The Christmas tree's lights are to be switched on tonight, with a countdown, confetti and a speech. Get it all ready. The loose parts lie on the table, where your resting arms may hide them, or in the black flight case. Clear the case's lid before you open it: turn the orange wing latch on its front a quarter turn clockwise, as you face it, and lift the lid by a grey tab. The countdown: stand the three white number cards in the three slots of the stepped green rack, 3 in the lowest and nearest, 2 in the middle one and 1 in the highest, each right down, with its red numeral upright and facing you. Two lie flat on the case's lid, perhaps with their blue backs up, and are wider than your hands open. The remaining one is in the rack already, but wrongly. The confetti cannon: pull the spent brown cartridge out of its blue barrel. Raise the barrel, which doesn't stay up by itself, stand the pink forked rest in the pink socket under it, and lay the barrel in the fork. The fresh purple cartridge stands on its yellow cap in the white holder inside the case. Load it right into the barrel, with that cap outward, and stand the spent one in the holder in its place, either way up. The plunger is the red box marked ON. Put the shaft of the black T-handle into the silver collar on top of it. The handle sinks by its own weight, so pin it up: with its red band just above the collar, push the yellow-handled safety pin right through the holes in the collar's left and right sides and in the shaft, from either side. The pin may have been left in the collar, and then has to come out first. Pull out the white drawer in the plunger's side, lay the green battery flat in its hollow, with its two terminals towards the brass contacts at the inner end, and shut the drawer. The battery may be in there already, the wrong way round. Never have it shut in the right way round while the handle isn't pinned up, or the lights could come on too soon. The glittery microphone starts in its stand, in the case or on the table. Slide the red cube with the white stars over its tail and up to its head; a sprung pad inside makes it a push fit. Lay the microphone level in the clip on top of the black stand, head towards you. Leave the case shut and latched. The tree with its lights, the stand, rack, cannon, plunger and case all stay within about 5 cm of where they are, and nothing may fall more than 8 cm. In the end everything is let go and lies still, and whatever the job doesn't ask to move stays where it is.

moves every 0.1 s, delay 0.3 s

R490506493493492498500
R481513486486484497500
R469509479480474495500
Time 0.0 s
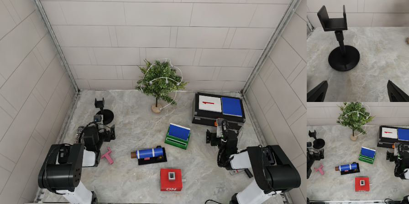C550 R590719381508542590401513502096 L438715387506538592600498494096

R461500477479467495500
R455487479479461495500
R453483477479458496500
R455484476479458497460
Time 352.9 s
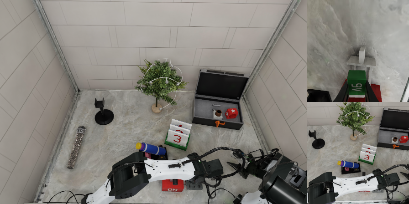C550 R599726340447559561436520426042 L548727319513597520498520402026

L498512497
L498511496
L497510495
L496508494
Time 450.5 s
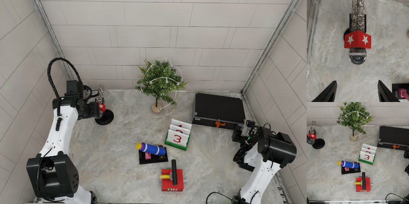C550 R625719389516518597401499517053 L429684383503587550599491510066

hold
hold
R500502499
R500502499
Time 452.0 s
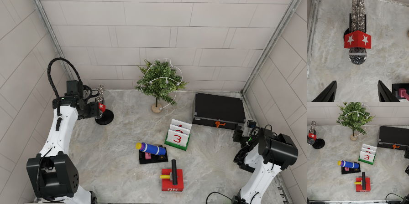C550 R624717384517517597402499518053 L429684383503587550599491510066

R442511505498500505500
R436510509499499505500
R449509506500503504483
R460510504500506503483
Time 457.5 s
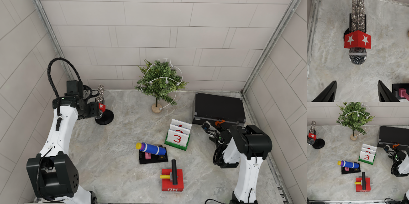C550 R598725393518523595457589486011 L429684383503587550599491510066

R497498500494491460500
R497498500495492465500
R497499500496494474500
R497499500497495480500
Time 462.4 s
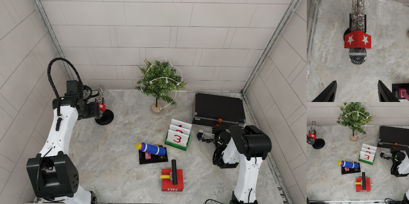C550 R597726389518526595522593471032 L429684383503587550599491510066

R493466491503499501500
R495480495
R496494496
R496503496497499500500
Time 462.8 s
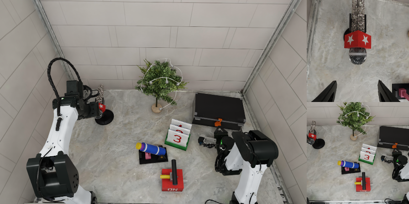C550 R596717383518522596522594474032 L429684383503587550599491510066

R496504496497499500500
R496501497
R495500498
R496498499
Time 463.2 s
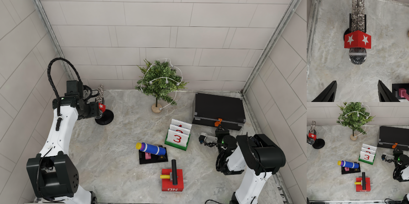C550 R596716383519522596522594474032 L429684383503587550599491510066

R497496500
R499495500
R500497500
hold
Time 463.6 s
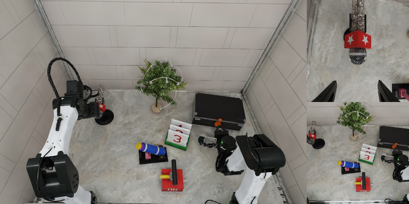C550 R595716382518524595523593472032 L429684383503587550599491510066

hold
hold
hold
hold
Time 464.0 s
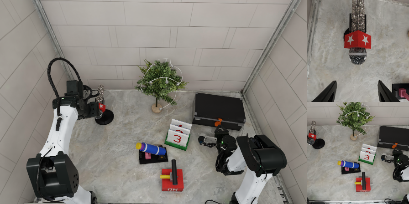C550 R595716382518523596523594473032 L429684383503587550599491510066

hold
hold
hold
hold
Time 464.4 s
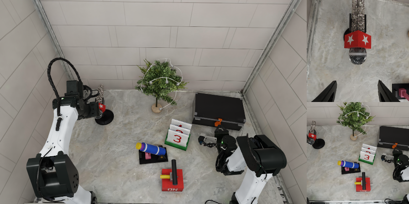C550 R595716382518523596522594473032 L429684383503587550599491510066

hold
hold
hold
hold
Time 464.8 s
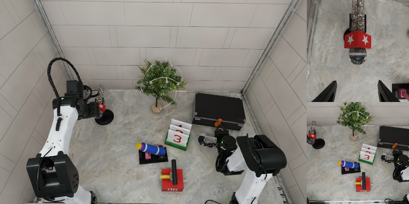C550 R595716382518523596522594473032 L429684383503587550599491510066

done
